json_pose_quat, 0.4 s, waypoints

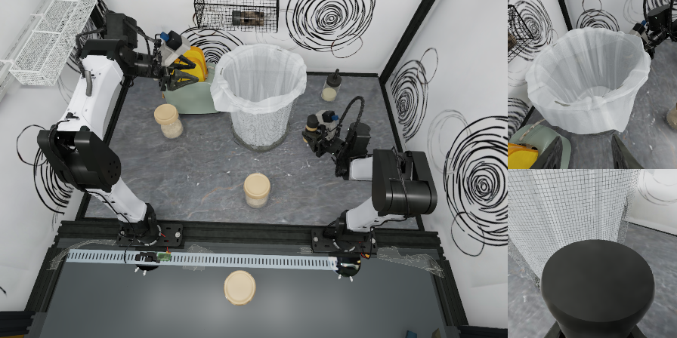R 341 -199 126, 70 66 -27, 67 -74 -6, 38. L 374 158 340, 30 -85 -43, -95 -26 -16, 46. Camera -199 -24 863, 47 1 -88, 3 -100 1
{"right": {"position": [0.341, -0.199, 0.126], "rotation": [0.243, -0.750, -0.271, -0.553], "gripper": 0.038}, "left": {"position": [0.374, 0.158, 0.340], "rotation": [0.267, 0.644, -0.547, 0.463], "gripper": 0.046}}

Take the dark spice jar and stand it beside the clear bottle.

{"right": {"position": [0.495, -0.311, 0.092], "rotation": [0.078, -0.777, -0.094, -0.618], "gripper": 0.027}, "left": {"position": [0.509, 0.253, 0.294], "rotation": [0.243, 0.667, -0.512, 0.483]}}
